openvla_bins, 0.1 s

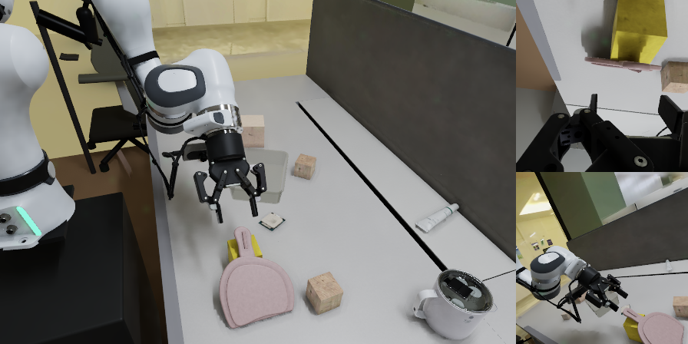R -39 88 658, 19 97 -14, 93 -14 33, 68. Camera 607, 1 -80 -60

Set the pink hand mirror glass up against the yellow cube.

128 132 131 128 130 127 203
